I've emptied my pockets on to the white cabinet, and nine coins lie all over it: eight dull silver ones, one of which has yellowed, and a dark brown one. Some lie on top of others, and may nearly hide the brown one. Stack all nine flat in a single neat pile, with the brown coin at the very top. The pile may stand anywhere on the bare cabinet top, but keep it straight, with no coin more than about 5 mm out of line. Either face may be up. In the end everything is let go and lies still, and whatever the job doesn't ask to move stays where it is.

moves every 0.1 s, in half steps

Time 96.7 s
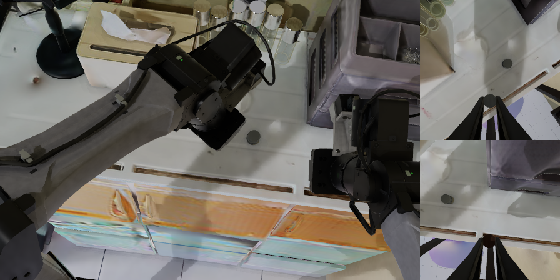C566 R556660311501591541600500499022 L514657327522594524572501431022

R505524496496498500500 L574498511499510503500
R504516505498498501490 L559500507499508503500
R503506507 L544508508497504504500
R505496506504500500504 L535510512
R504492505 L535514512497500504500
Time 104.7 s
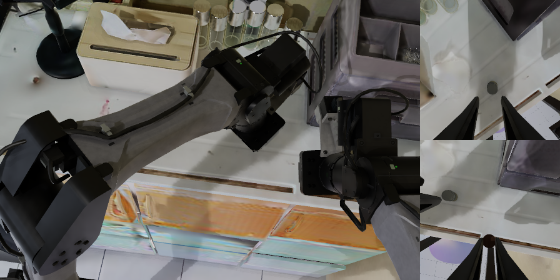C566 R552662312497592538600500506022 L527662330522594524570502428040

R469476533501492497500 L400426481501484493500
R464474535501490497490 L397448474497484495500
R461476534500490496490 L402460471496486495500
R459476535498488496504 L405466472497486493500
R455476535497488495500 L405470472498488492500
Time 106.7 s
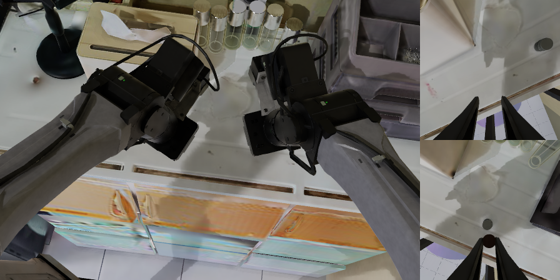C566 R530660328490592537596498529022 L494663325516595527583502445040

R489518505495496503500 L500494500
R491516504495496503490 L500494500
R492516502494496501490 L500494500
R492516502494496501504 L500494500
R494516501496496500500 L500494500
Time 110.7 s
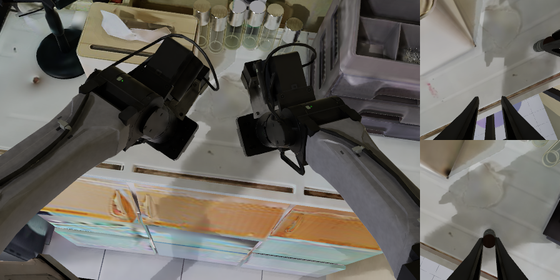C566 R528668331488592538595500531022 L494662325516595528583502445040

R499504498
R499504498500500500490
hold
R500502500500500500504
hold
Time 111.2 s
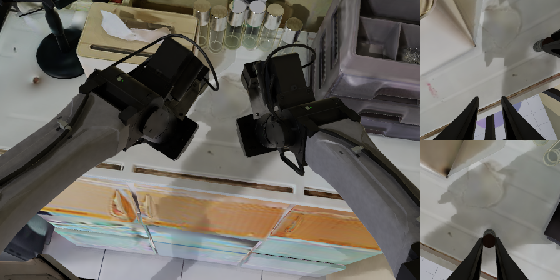C566 R529669331488592538595500531022 L494662325516595528583502445040

R499504498500500500490
R499504498
R499504498500500500504
R497504499
R497504499500500500518
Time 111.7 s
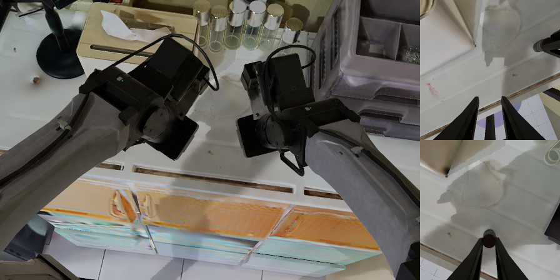C566 R529669331488592538595500531025 L494662325516595528583502445040

R500504500500500500518
R500502500500500500512
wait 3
R499482498
R499462498
R500440496
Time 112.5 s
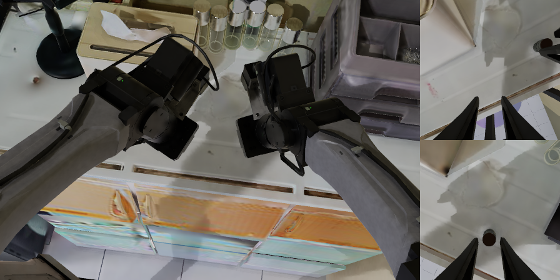C566 R529668330488592537595500531039 L494662325516595528583502445040

R501416493
R511406464
R524404429
R526422424
R521446437
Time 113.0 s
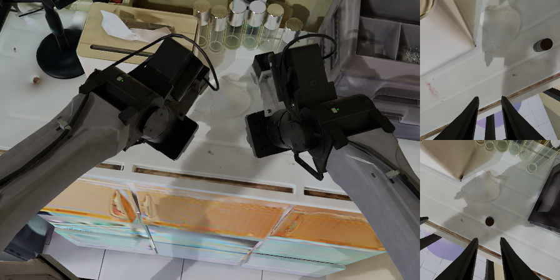C566 R530654325487591540595499531039 L494662325516595528583502445040

R515476453495500498500
R513490458492500497500
R512490461
R512486461
R512486461
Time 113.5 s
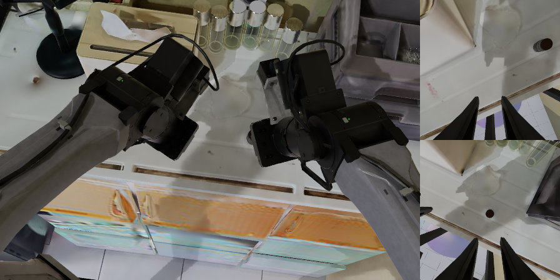C566 R532653321488591539595499531039 L494662325516595528583502445040

R510488466
R509490472
R507492477
R508494479
R508492479
R506492480
R506492480
R507492481
R507490481
R507490481
R505490482
R507490481
R507490481
R507490481
R505490482
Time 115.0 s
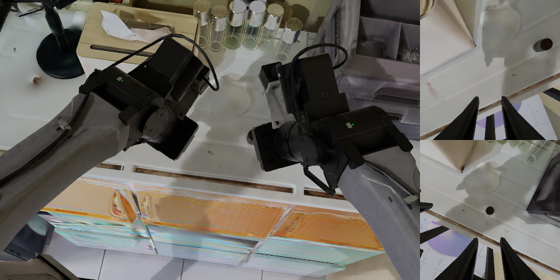C566 R532652319488592538595499531039 L494662325516595528583502445040

R505490482
R506492484
R505494487
R503494488
R503494488
R503494488
R504494489
R504494489
R504494489
R504494489
R504494489
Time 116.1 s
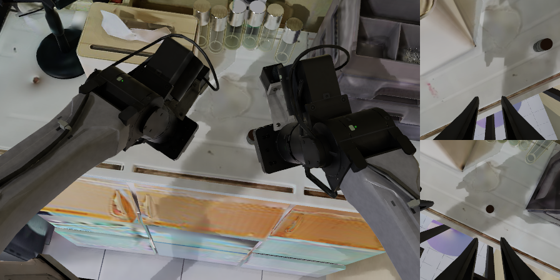C566 R533652318488592538595499531039 L494662325516595528583502445040

R504494489
R501496493
R500500496
hold
hold
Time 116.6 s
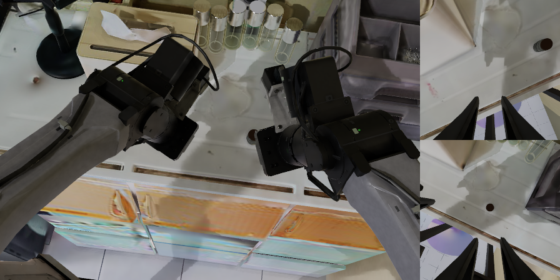C566 R533651317488592538595499531039 L494662325516595528583502445040

hold
hold
hold
hold
hold
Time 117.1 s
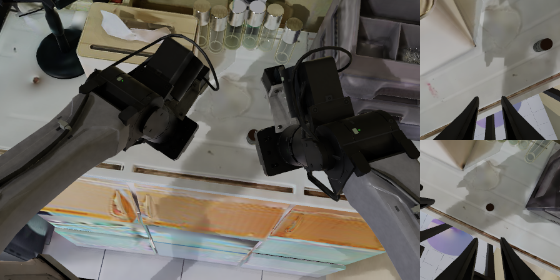C566 R533651317488592537595499531039 L494662325516595528583502445040

hold
hold
hold
hold
hold
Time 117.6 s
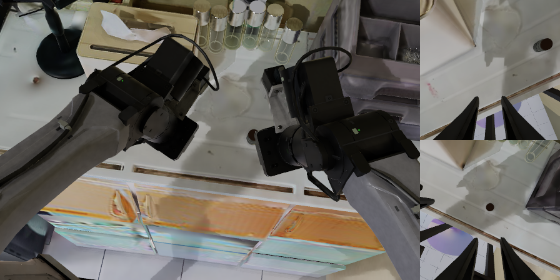C566 R533651317488592537595499531039 L494662325516595528583502445040

done
